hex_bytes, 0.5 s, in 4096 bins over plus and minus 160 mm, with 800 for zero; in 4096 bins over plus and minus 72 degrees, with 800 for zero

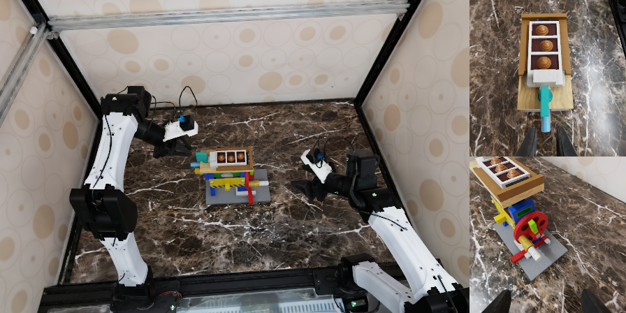R 197 727 400, -69 51 51, 60 0 80, 61. L -140 668 453, 70 71 2, 3 0 -100, 19. Camera 927, 0 84 54, 100 0 0

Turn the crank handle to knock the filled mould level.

7C98068947D87F18E85737A98127AE8508157BACC9
